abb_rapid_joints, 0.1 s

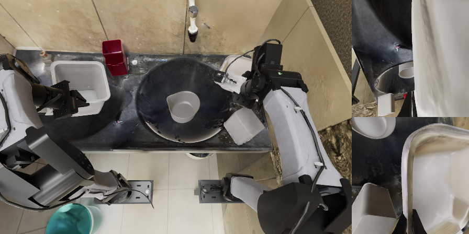R joints -6 76 67 -53 3 -70, 321 -227 175, 46 -8 -88, 79 -42 45, 6. L joints 38 91 83 -80 28 -63, 270 307 176, 30 -34 -89, 95 23 23, 2. Camera -5 14 701, 40 -2 -92, -1 -100 2
T_ROB_R: MoveAbsJ [-5.6,75.8,67.0,-52.7,3.1,-70.4], vmax, fine, tool0;
T_ROB_R: g_MoveTo 6.3;
T_ROB_L: MoveAbsJ [37.7,90.9,83.0,-79.7,27.8,-63.1], vmax, fine, tool0;
T_ROB_L: g_MoveTo 2.2;

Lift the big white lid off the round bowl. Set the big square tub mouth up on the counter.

T_ROB_R: MoveAbsJ [-5.5,74.7,67.7,-53.4,1.9,-70.3], vmax, fine, tool0;
T_ROB_R: g_MoveTo 0.0;
T_ROB_L: MoveAbsJ [36.9,81.2,74.4,-83.7,37.1,-70.2], vmax, fine, tool0;
T_ROB_L: g_MoveTo 0.0;
